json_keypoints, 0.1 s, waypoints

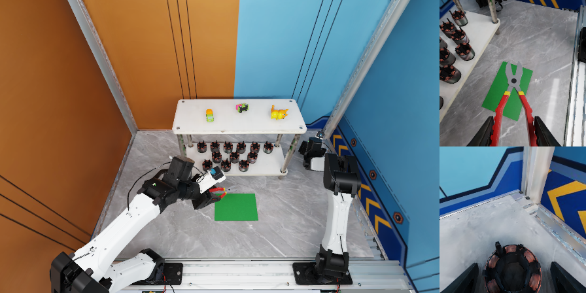R 605 -454 20, 79 -46 -42, -50 -86 0, 79. L 214 82 218, 26 -71 -65, -94 -34 0, 46. Camera -133 65 874, 66 0 -76, 0 -100 0
{"right": {"points": [510.7, -399.4, 69.7, 630.0, -411.1, 19.7, 580.0, -497.0, 19.3]}, "left": {"points": [183.8, 167.9, 296.7, 183.5, 71.2, 218.4, 245.5, 93.5, 218.3]}}

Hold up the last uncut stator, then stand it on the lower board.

{"right": {"points": [508.5, -400.5, 68.8, 627.4, -408.5, 16.7, 579.5, -496.7, 17.4]}, "left": {"points": [184.4, 168.5, 296.9, 184.2, 72.2, 218.4, 245.1, 93.9, 218.2]}}
